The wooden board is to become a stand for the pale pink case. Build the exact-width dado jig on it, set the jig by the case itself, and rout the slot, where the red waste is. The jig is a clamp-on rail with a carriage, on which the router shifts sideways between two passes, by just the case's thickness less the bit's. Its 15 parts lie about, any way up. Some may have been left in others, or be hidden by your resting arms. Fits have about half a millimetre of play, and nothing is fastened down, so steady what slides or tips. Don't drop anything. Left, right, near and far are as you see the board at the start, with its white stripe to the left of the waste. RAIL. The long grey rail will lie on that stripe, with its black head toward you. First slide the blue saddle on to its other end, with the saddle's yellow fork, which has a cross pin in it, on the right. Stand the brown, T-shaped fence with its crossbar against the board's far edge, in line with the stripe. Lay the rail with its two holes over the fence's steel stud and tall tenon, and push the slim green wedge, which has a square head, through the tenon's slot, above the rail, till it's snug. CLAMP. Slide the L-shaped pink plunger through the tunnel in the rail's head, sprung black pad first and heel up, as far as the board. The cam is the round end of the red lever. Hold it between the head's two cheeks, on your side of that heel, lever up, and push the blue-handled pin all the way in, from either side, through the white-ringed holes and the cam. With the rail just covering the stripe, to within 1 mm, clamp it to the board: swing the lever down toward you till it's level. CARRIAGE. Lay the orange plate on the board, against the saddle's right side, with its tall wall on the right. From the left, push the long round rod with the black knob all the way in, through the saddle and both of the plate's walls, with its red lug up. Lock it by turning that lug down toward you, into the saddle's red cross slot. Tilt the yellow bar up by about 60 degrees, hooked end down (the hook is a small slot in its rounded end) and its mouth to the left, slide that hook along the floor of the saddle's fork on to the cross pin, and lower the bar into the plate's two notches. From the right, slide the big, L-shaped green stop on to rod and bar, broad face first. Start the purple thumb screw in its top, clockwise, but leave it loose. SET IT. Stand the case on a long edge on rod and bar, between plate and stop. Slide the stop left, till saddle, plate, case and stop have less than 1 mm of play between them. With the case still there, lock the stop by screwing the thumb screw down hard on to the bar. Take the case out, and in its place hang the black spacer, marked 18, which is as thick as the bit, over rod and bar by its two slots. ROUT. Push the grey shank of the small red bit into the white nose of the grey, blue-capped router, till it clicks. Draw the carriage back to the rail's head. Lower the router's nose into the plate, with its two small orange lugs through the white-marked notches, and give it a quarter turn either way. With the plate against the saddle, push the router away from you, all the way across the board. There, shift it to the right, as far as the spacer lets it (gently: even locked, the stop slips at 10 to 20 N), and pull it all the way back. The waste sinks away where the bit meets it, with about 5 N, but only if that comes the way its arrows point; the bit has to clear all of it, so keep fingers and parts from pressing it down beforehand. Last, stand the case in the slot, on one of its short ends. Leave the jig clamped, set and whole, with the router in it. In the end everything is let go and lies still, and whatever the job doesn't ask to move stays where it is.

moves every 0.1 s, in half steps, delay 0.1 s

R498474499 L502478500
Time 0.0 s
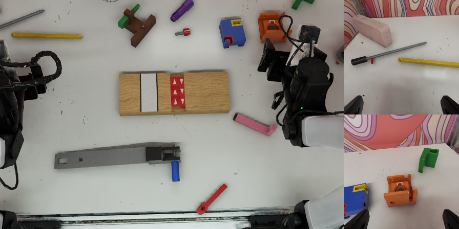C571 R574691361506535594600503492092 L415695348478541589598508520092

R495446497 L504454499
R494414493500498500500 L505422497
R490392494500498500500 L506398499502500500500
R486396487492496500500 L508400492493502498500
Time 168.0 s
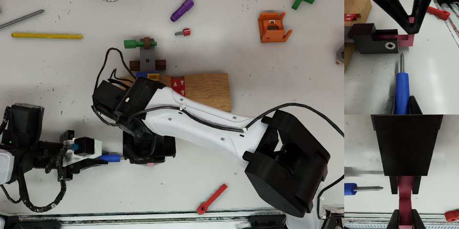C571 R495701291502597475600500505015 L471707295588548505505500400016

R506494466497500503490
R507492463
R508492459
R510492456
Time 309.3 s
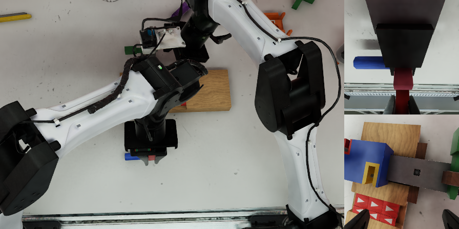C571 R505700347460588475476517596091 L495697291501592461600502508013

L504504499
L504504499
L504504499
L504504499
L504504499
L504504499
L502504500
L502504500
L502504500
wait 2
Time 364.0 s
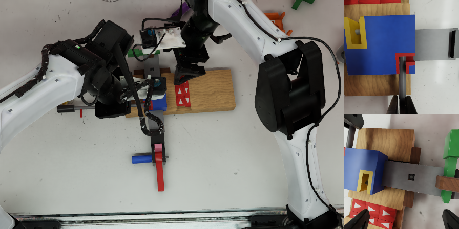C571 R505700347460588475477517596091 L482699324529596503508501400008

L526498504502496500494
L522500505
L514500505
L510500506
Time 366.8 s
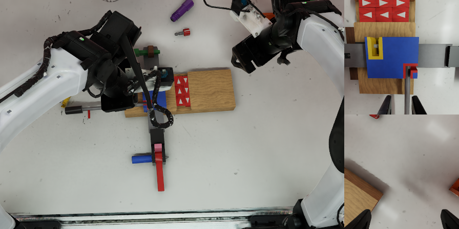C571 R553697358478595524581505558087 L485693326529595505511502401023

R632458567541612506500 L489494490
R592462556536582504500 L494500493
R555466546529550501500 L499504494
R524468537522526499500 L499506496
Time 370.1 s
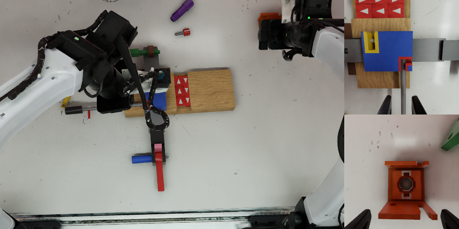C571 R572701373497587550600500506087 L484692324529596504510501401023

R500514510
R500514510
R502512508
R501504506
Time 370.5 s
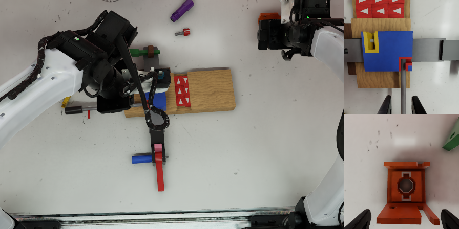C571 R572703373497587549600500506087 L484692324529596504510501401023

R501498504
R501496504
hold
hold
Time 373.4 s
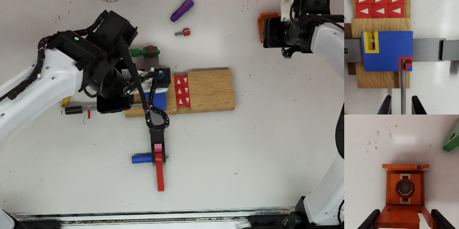C571 R573703374497588547600500506063 L484692324529596504510501401023

R501478504
R501478506506500501490
R499478506506500501490
R501478506506500501490
R501480506506500501490
R501480506506500501490
R501480506506500501490
R499480506506500501490
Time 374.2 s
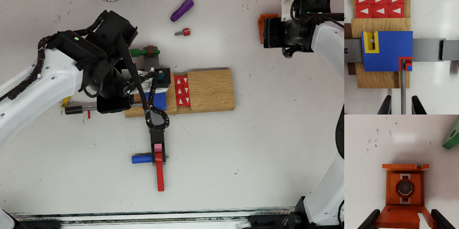C571 R573702373497589546600501506063 L484692324529596504510501401023

R499484506506500499490
R499490506
R501496506
R501500504
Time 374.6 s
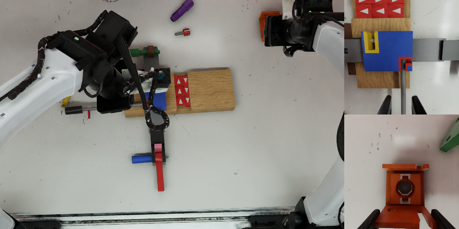C571 R573700373497588547600500506063 L484692324529596504510501401023

R499500504
R499500504
R499500504
hold
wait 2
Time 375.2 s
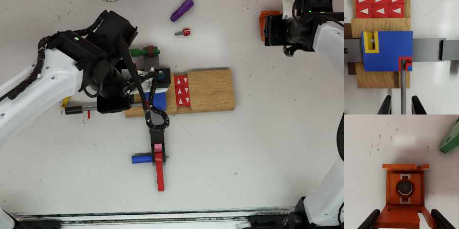C571 R573700374497588548600500506063 L484692324529596504510501401023

R490482492500494500490 L484488494502500493510
R479464482498490500490 L467476490503502489510
R455454460495468497490 L444470483513506476505
R432448442490446494490 L438458484524510463500
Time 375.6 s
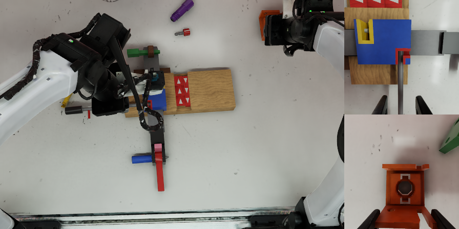C571 R572698373497588548600500507063 L480693323530595503512499401032

R413460423486420493490 L432462482540516453500
R404478410482402492490 L433470486551520448500
R400494401482392492490 L432480490568526448500
R398500395482386494490 L433480494583528451500
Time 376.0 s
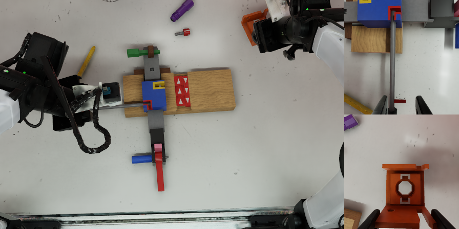C571 R562690367487588545594497534063 L466692318545589512513507401032

R396500396485386499490 L436480501597530460500
R398500395488386503490 L437478505606530470500
R401500401491392506490 L455482517602530481500
R406500402492398510490 L467490525595528491500
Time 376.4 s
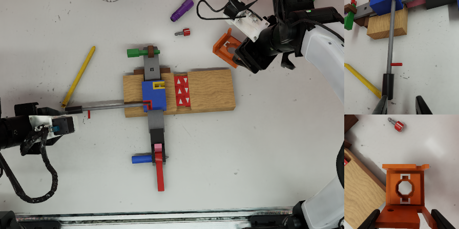C571 R545690353469591526559497581063 L448696313563566541516541410032

R412502408493408512490 L492480527571526497500
R419506413493418514490 L504472524551522500500
R429512419493430514490 L508462523537516501500
R434516424491440513490 L508472515523510501500
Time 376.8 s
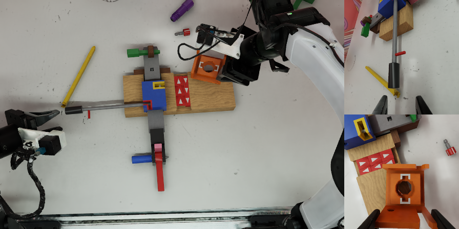C571 R533689344459590513524496597063 L445698314568552552511563423032

R444522429488452511490 L506480507514506499500
R449528434486460510490 L505484505510506500500
R459536440483472508490 L505488503508504498500
R464544445481482505490 L502490501
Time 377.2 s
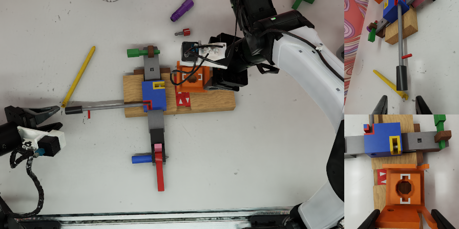C571 R523688337453588506498493600063 L446695316570548554508569428032

R476546452480488503490 L500494502
R486540460480492503490
R496536466480496503490
R498534466480496503490
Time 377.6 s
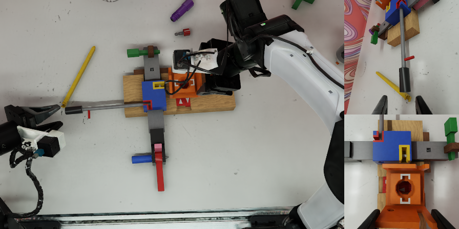C571 R519689335452588504493492599063 L446694316570546554508570429032

R499534463480496501490
R499534463480496501490
R501530469482496500490
R499518478486498501490
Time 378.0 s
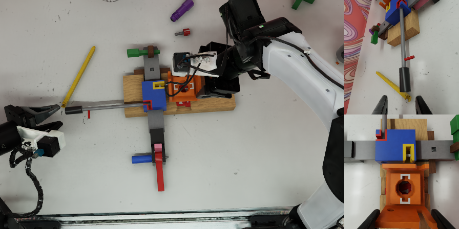C571 R519692333451587500493496600063 L446694316570546554508570429032

R499506486492498500490
R500500492
R501500496
hold
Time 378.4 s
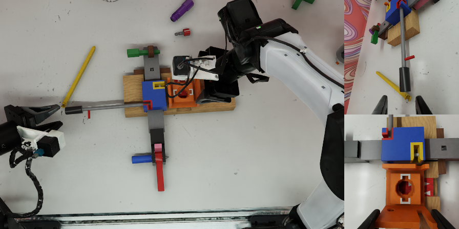C571 R519693331451587496492500600063 L446694316570546554508570430032

hold
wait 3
R496502501502498501490
R494506501
R490510500
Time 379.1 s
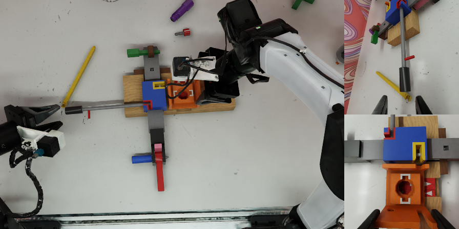C571 R519694331451587495491501600063 L446694316570546554508570430032

R488514501
R492512500
R497510503
R499506502
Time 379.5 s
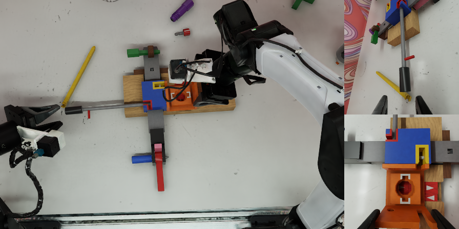C571 R517695330451587494490501599063 L446694316570546554508570430032

R499504502
R499504502
R499504502
R499504502
hold
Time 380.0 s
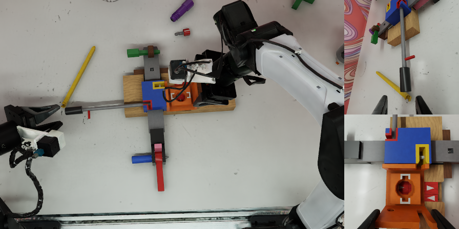C571 R517695330451587494490501599063 L446694316570546554508570430032

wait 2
R501500506
R505500511
R505500511
R502500510
R502500508
R502500510
R502500510
R502500510
R500500508
R500500508
R499500506
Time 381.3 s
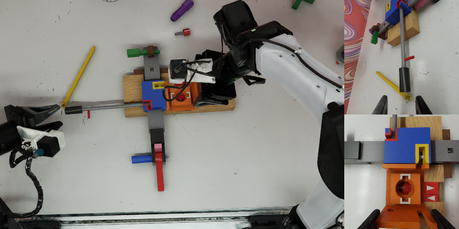C571 R517695330451587494490501600063 L446694316570546554508570429032

R499500506
R499500506
R499500506
R499500506
R499500506
R499502506
R499500506
R499500506
R499500506
R499502506
R500502508504500501490
R500502508
R499502506
R499502506
R499502506
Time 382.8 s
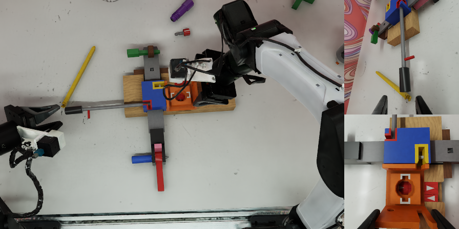C571 R517695330451587494490502600063 L446694316570546554508570429032

R501502504
hold
R501502496
R501502496
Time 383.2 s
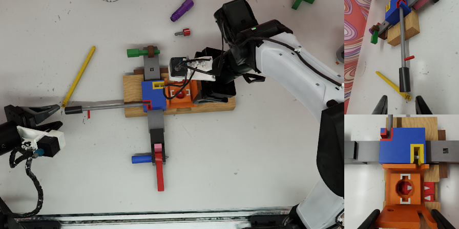C571 R517695332450587495490500600063 L446694316570546554508570429032

R501502496
R501502496
R501502496
R501502496
R503502495
R503502495
R500502492
R495502489
R498502490
R500502490
R498502492
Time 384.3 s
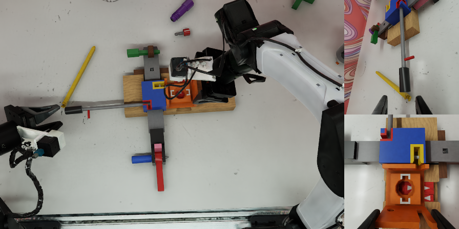C571 R517695332450586496490499600063 L446694316570546554508570429032

R498502492
R498502492
R498502492
R498502492
R498502492
R498502492
R498502492
R498502492
R498502492
R498502492
R500500492
R500500492
R500500492
R500500492
R500500492
R500500492
R500500492
R500500492
R500500492
R500500492
R500500492
R500500492
R500500492
R500500492
R500500492
R500498492
R502496491
R502496491
R502496491
R502496491
R502496491
R502496491
R502498491
R502498491
R502498491
R502498493
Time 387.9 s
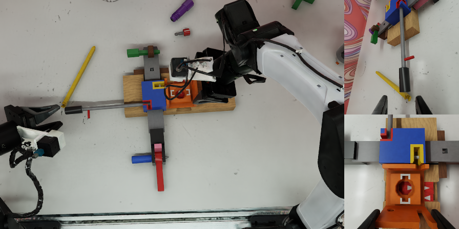C571 R517695332450586496491499600063 L446694316570546554508570429032

R502498493
R502498493
R502498493
R501498494
R501498496
R501498496
R501498496
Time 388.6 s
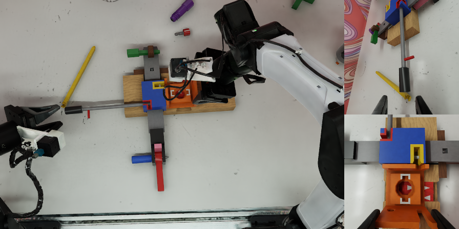C571 R517695332450587497491498600063 L446694316570546554508570429032

R501498496
R501498496
R501498496
R501498496
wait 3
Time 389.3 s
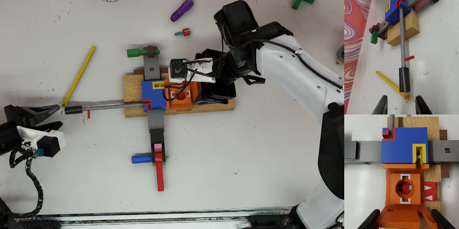C571 R517695331451587496491500600063 L446694316570546554508570429032

hold
R499498502
R499498502 L507508504
R499498504 L515518509500502500500
R499498502 L520522514
R499498502 L521518518
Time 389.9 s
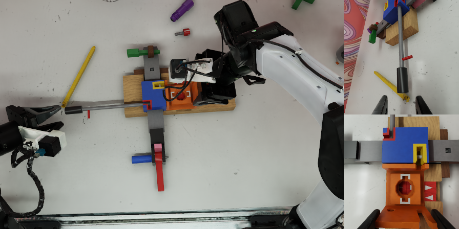C571 R517695331451587496491500600063 L447696316571547553507569428032

R499498502 L515506521
R499498502 L512500524506496501500
R499498502 L512500522506496499500
L513502519
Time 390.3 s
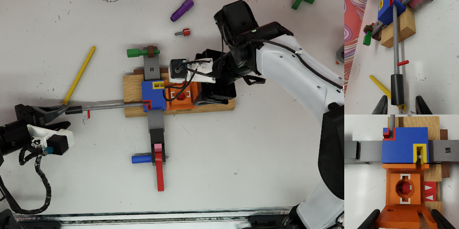C571 R517695331451587496491500600063 L450699318571548552506569428032

L513504518
L513502518
L508498515
L505496511
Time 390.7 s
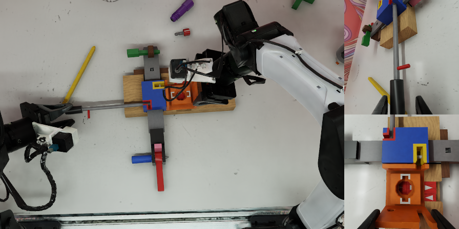C571 R517695331451587496491500600063 L451700319571547552507569428032

L502494508
L503496505
L503496503
L503498503
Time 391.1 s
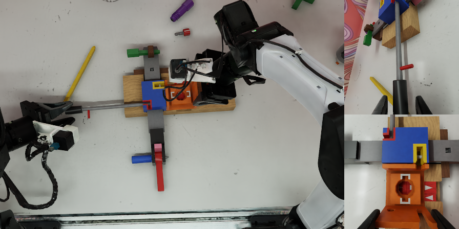C571 R517695331451587496491500600063 L451700320570547553507570429032

hold
hold
hold
L500498500500500500468
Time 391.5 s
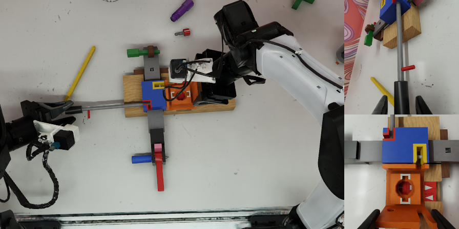C571 R517695331451587496491500600063 L452700321570546554508570429032

L500500500500500500468
L500500498500500500484
L500500498500500500485
L500500498500500500485
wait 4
R498498500 L508500498
R496496501500498502490 L514498499500502500490
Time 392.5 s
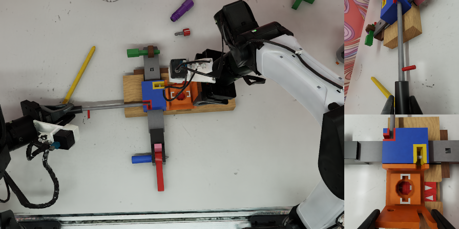C571 R517695331451587495491500600063 L452700321570546554508570429017

R496496501 L522498499
R496498501 L529498499500504498490
R497496503 L531498499
R497496503 L527498500
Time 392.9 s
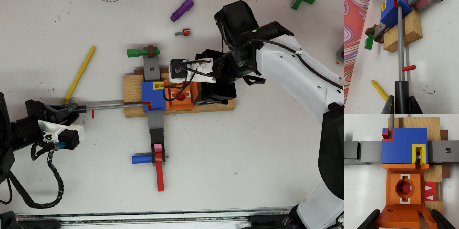C571 R517695330451587495491500600063 L454699321571546554507571430017

R497498503 L525500500
R497498505 L523500501
R497498505 L523500501
R497498505 L523498501
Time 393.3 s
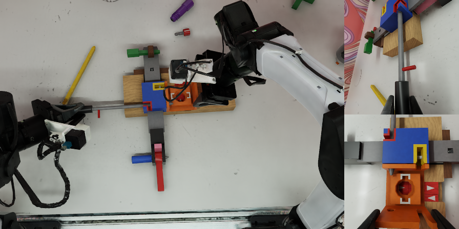C571 R517695330450587494490501600063 L458699321571546554507571430017

R497498505 L523500501
R497498505 L518500500
R497498505 L513500501
R497498505 L508500500
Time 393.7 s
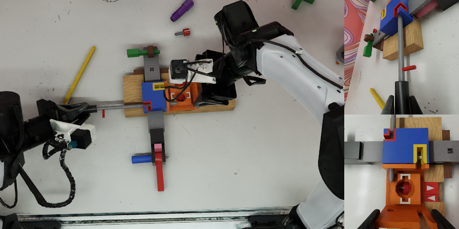C571 R517695330450587494490501600063 L460699321571546554508571430017

R497498505 L506500501
R497498505 L506500501
R497498505 L506500501
R497498505 L506500501
